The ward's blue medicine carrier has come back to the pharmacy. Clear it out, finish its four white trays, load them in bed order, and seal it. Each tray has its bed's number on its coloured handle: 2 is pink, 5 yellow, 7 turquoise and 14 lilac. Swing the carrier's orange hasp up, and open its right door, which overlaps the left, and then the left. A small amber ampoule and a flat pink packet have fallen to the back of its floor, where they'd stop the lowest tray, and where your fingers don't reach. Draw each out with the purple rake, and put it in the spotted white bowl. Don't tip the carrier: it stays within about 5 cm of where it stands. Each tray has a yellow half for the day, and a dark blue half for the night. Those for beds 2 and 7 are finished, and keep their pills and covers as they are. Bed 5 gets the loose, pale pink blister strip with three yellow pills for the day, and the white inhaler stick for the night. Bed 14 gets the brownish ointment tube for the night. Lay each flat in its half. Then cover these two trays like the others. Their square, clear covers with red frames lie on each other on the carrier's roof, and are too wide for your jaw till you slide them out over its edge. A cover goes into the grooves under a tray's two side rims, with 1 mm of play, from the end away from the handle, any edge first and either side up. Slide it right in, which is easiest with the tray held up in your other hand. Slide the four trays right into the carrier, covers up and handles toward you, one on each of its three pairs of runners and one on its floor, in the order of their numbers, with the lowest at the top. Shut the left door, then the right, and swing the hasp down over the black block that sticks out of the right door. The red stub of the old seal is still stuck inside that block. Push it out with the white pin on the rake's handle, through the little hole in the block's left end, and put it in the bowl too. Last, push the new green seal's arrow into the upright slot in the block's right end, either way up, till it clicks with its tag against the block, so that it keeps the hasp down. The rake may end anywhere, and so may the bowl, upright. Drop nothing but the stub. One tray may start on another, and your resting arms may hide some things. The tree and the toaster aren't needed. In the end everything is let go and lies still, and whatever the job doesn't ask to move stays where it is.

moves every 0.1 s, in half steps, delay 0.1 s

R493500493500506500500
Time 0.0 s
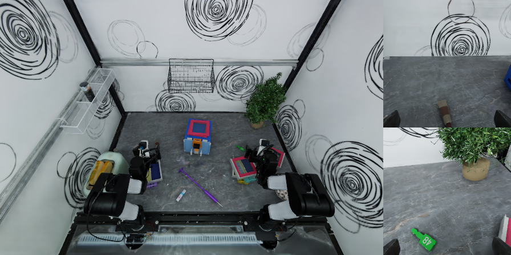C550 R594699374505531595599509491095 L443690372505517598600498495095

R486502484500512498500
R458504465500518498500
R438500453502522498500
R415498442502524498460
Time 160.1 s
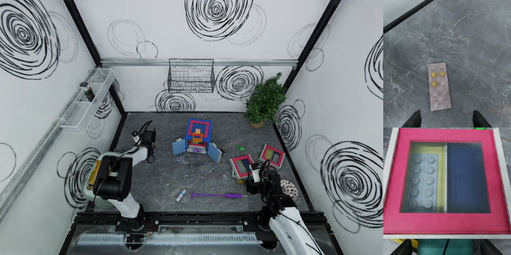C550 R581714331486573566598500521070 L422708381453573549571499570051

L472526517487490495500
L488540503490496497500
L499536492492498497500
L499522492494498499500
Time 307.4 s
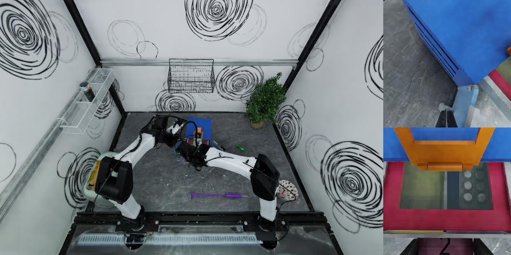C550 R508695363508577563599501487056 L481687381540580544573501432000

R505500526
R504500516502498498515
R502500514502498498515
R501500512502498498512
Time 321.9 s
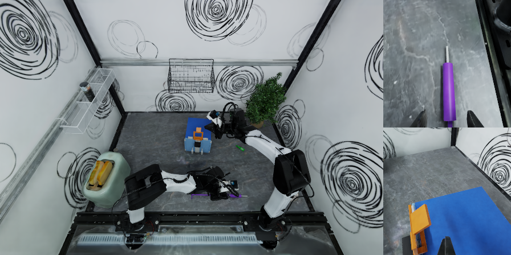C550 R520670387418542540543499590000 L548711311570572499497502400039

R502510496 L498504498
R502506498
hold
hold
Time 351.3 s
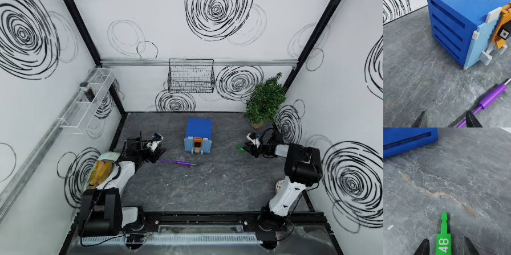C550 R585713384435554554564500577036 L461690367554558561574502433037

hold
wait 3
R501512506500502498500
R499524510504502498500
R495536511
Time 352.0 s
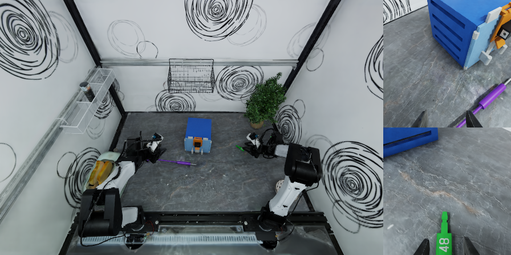C550 R585714384435554554564500577036 L461690367554558561574502433037

R491542509
R489532509500502498500
R491524509498502498500
R497512510
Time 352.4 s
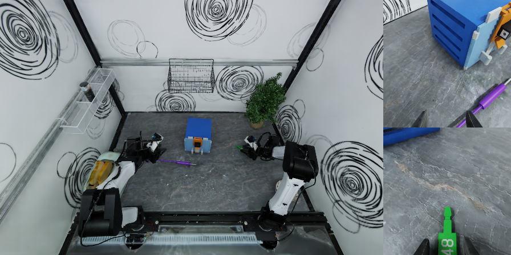C550 R583721384434553553563500578036 L461690367554558561574502433037

R501506508
R501502508
R501502508
R501502506
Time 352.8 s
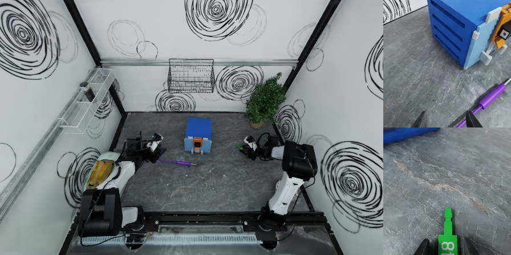C550 R583722384434553553563500578036 L461690367554558561574502433037

R503502506
R503502506
R502502504
R502502504
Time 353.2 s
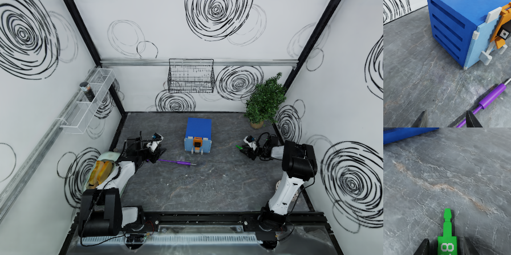C550 R583722385435553553563500577036 L461690367554558561574502433037

R502502504
R502502504
R502502502
hold
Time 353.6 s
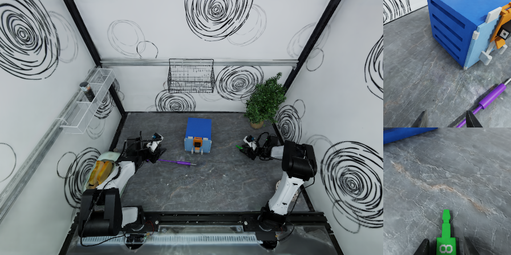C550 R583722385435554554564500577036 L461690367554558561574502433037

hold
hold
R502502500500500500465
R502502500500500500465
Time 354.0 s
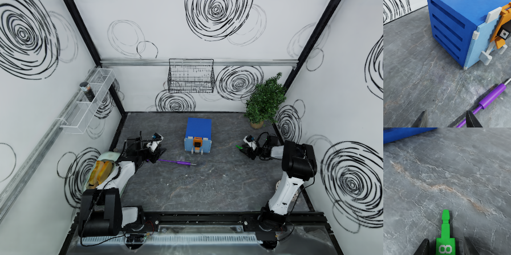C550 R583722385435554554564500577027 L461690367554558561574502433037

R502502498500500500482
R502502498500500500482
R502502498500500500482
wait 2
R502484496496500500490
R499468492
R497440494504500498490
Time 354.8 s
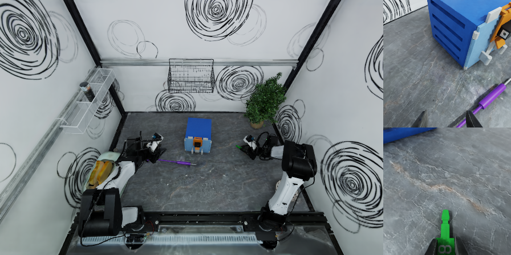C550 R583722385435555553564501577019 L461690367554558561574502433037

R494414497515498494490
R477400491537492488490
R459402481552486484490
R432408456568480476490
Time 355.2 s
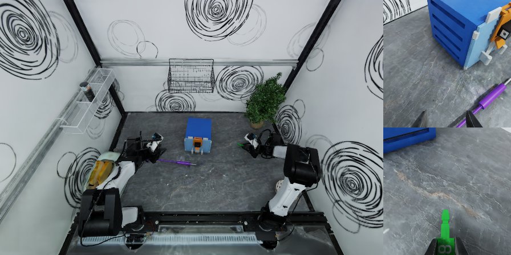C550 R583713384439555557565493576019 L461690367554558561574502433037

R419400447581476470490
R412384438596474464490
R410368440606474461490
R406368455614474460490
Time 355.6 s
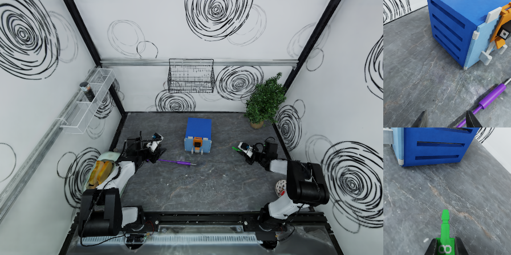C550 R570705371439545565552462576019 L461690367554558561574502433037

R403372467618474460490
R404396489618474462490
R408412503617478464490
R409430515613478465490
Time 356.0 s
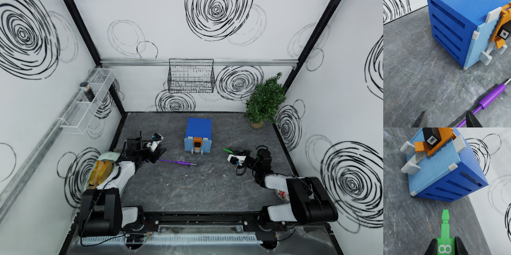C550 R553695364433525570528421555019 L461690367554558561574502433037

R409438517609478467490
R420440518597480472490
R428438519588482478490
R437442528569490486490
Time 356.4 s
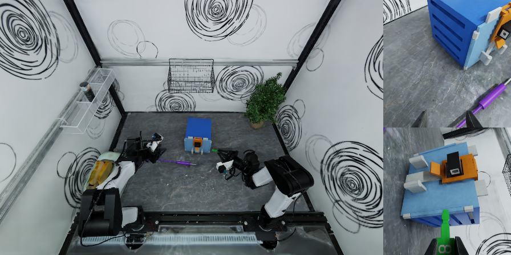C550 R540698365427514567508405529019 L461690367554558561574502433037

R441458531551496492490
R447472528534500498490
R453480526522500501490
R470474516517500504490
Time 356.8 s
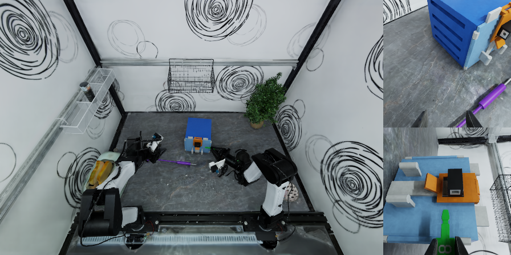C550 R529698370425506565499400507019 L461690367554558561574502433037

R485468510515500506490
R494466503515500506490
R494466499513498507490
R492466499513498505490
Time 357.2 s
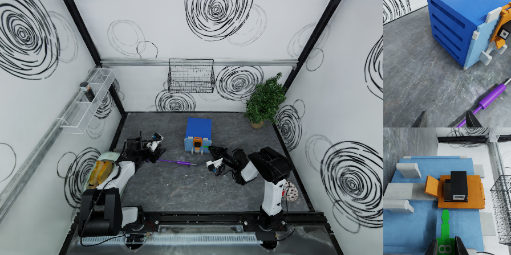C550 R527699372425505566499400506019 L461690367554558561574502433037

R492466497513496505490
R492468497513496505490
R494472499511498505490
R496480498506498503490
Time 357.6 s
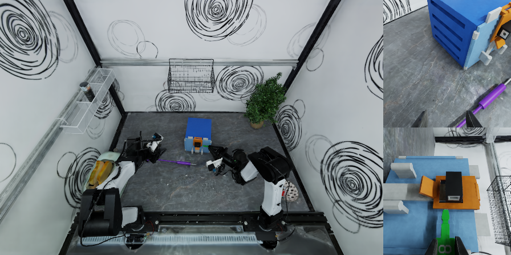C550 R527697372425502567500400503019 L461690367554558561574502433037

R498488498
R498492498
R500494498
R500496500
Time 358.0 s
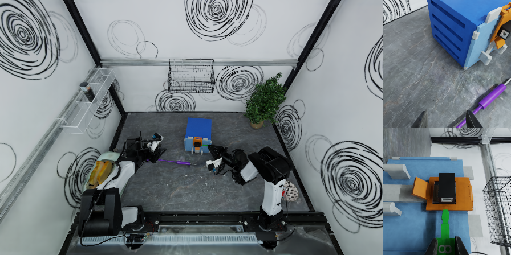C550 R527695372425500566501400501019 L461690367554558561574502433037

hold
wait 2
R496504498
R492504499500498500490
R488504499
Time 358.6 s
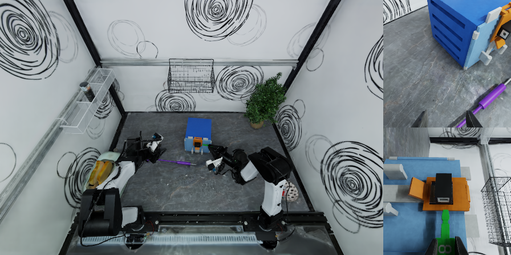C550 R526694372425499566501400500019 L461690367554558561574502433037

R488504499500496500490
R492508499
R496510500
R498512500
